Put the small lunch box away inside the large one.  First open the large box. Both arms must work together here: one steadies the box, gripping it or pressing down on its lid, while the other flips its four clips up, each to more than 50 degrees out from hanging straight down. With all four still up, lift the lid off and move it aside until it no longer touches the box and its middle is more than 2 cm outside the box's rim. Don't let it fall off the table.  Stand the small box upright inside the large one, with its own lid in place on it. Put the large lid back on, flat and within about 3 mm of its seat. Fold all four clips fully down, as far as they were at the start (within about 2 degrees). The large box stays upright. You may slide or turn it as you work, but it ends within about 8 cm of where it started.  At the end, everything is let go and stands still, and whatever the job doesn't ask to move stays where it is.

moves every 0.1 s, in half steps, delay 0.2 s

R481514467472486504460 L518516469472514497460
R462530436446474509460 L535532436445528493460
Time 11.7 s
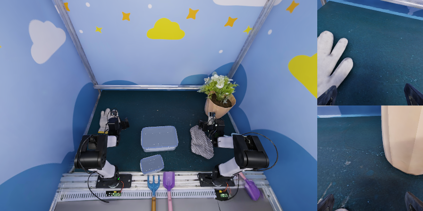C551 R595707382498547588600503501091 L435706381492547588598487516091

R445486424436460512460 L547492423434540491460
R436444425437452513460 L552450422436548490460
R430430427441448513460 L555432423441552491460
R427438423443448512476 L558438418444554492477
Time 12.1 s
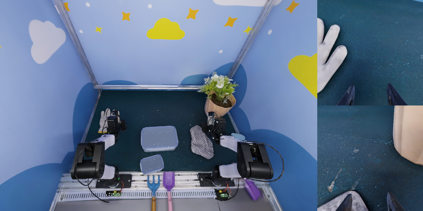C551 R590702377485563576599507513024 L440702376505564577599486506022

R419470414442448510495 L566468411441556491500
R414482413443450509500 L569482409443554490500
R400498411446448509500 L574494405446554488500
R395508411447450511500 L580506404450552485500
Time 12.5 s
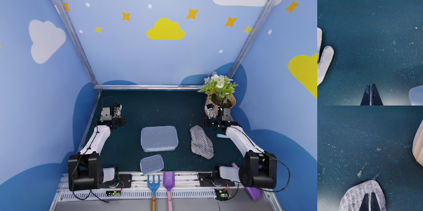C551 R582690373470574561594513530000 L446690371521576562598483488000

R393512408448452513500 L587510399452552482500
R393508410448454513500 L589506400455550479500
R392502413451456513500 L589502407458548477500
R393498418451458513500 L588498413460544476500
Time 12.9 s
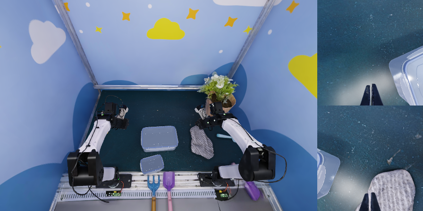C551 R567690364456583533584525548000 L456690360536586537592473471000

R406498428457464512500 L577498425467538479500
R420496438462470511500 L565498435471532481500
R442496449472478509500 L549496451478524486500
R457492461478484507500 L536494464484518487500
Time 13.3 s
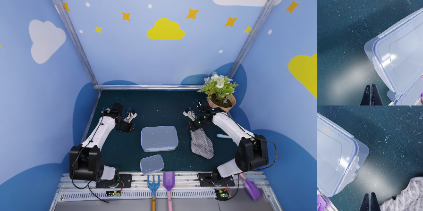C551 R550692355449586505571540558000 L469692348549586510581459459000

R473490474487490506500 L521490481493510490500
R486488486493494504500 L512488492498506494500
R491488489496496505500 L508488494499504496500
R492490488496496505500 L508488494499504496500
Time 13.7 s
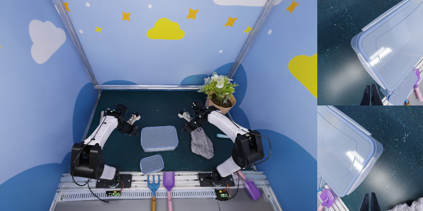C551 R546692352448585498568543560000 L472692345552585505578455457000

R492490488496496505500 L507488493499504496500
R491490487495496503500 L507488493499504496500
R491490487493496504500 L509488492499504496500
R491490487493496504500 L507488493499504496500
R492490488495496503500 L507488493499504496500
R492490488496496505500 L507488493499504496500
R492490488496496505500 L507488493499504496500
R492488488496496505500 L507488493499504496500
R491490487495496503500 L507488493499504496500
R491490487493496504500 L506490494
R492490488495496503500 L504492495
R492490488496496505500 L504494495
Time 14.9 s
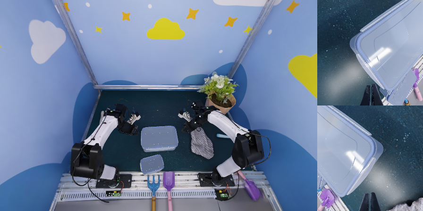C551 R545692352448585498568543560000 L472692345553585505577454456000

R492490488496496505500 L504494495
R492490488495496503500 L503494498
R491490487493496504500 L503494498
R491490487493496504500 L502494496
R492488488496496505500 L502494496
R492490488496496505500 L502494496
R492490488495496503500 L503494498
R492490488495496503500 L503494498
R492490488495496503500 L502494499
R492490488496496505500 L502494499
R492490488496496505500 L502496499
R483478475499492506500 L500486486
R476464463503488505500 L497478473504502499500
R473492474507488507500 L499504488509502499500
R477520491508492509500 L501540509513502498500
R488564501504498507500 L502586513506500498500
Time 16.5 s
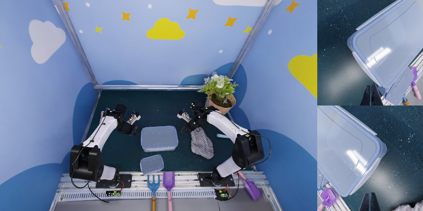C551 R543691350447585497565542564000 L473689344554584507576455454000

R491590501502498506500 L503606515
R489596498499500503500 L506606513503500501500
R485594496497500502500 L508600509503498501500
R472562494 L520572508501498502500
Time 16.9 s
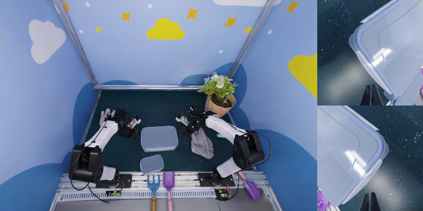C551 R543703349447585497564542564000 L473703343554584506576454454000

R463536495498500501500 L528550506499496503500
R457512490496500501500 L537522512501494502500
R458506484494502499500 L535514510502492503500
R456500491485498503500 L537506512507492500500
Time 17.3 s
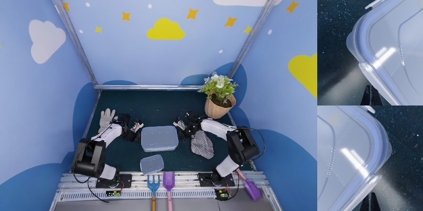C551 R540712348449586496565542563000 L476711342552585505576456453000

R454494499480494506500 L537502512514492496500
R449488522477492508500 L535496513523492492500
R443482540480490513500 L534488516531494492500
R438478558482490517500 L536484514537496495500
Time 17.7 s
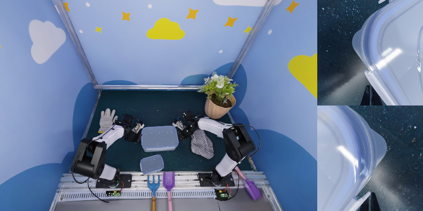C551 R540714349457590491571540558000 L476713342545589510582463457000

R434476563483488518500 L539482519541498497500
R431476555483484518500 L542480523546502501500
R429478542481482518500 L540478528549502506500
R432480521478480517500 L540476531550506507500
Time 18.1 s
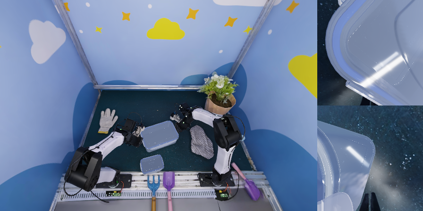C551 R535714366458590490572540556000 L478714338540589520584473453000

R435482507473480518500 L538476532552506509500
R442486493475482517500 L536478529545508511500
R447488485475484517500 L536480522540510510500
R465490468474488512500 L520484508527506504500
